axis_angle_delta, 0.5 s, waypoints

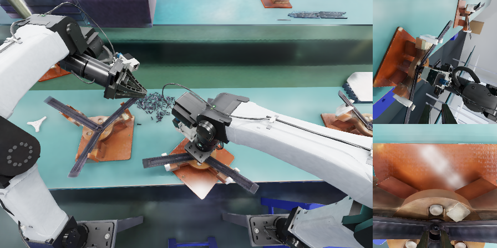R 231 -59 96, 4 6 -100, 72 -70 -1, 13. L 364 111 230, -18 -86 -48, 6 -50 87, 14. Camera 69 -1 586, 47 -3 -88, -3 -100 2

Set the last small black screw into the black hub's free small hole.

right position: 0.4 0.4 6.5; rotation: -0.03 -0.92 -0.39 1.0; gripper: 1.3
left position: 0.0 0.0 0.0; rotation: -0.53 -0.85 -0.07 0.1; gripper: 1.3
